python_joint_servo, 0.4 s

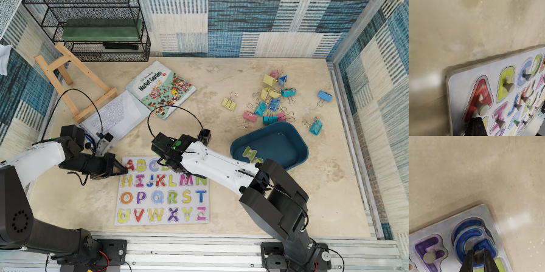R joints 54 121 90 -60 18 74, 267 -15 27, 22 -20 -96, -34 -93 11, 9. L joints 11 97 46 -46 39 9, 247 244 18, 2 -64 -76, 7 -76 64, 0. Camera 47 -41 791, 40 2 -92, 2 -100 -1
right.servo_j([0.950, 2.111, 1.566, -1.050, 0.312, 1.295])
right.gripper.move(0.009)
left.servo_j([0.189, 1.694, 0.811, -0.796, 0.683, 0.161])
left.gripper.move(0.000)

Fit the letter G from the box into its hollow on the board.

right.servo_j([0.933, 2.101, 1.545, -1.013, 0.307, 1.279])
right.gripper.move(0.002)
left.servo_j([0.188, 1.707, 0.796, -0.773, 0.619, 0.149])
